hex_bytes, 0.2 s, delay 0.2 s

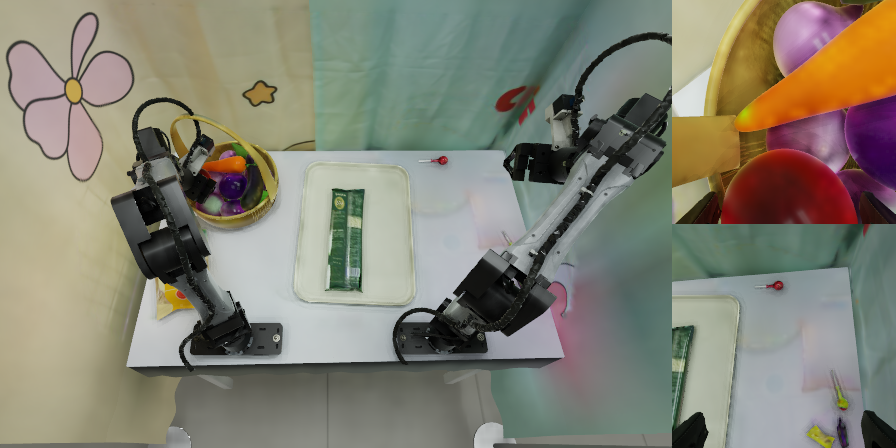R 384 570 454, -8 79 61, 100 9 1, 93. L -336 808 579, 7 83 55, 86 24 -46, 83. Camera 902, 2 87 49, 100 -2 0

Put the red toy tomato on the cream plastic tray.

80080080080080080000080B80679B80E80880D568
